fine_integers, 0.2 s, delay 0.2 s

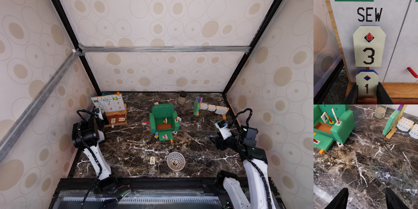R 222 -281 177, 66 34 -67, 47 -88 1, 55. L 460 463 67, 97 17 -20, 17 -98 1, 29. Camera -123 63 884, 64 -1 -77, -1 -100 1
22202,-28120,17744,-26304,-6551,-11739,5513,45961,46299,6733,-23479,-2195,-19192,2869

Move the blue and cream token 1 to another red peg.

22203,-28120,17745,-26290,-6557,-11757,5504,46319,46073,6798,-23443,-2120,-19313,0
